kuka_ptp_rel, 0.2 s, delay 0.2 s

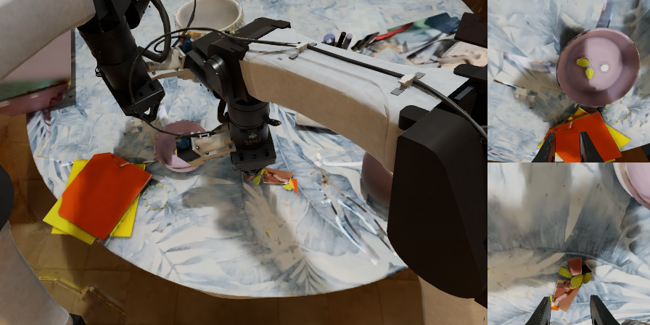R joints 40 123 101 -69 0 -62, 311 10 65, -2 -2 -100, 98 20 -3, 36. L joints -9 113 98 -74 0 45, 377 193 119, 2 0 -100, -80 -60 -1, 23. Camera 54 6 556, 46 3 -89, 3 -100 -1

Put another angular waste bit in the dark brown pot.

R: PTP_REL {A1 0.22, A2 0.74, A3 -0.35, A4 0.44, A5 0.10, A6 -1.33}
R: GRIP(35.5)
L: PTP_REL {A1 -0.02, A2 -0.11, A3 -0.11, A4 0.08, A5 -0.02, A6 0.08}
L: GRIP(22.8)
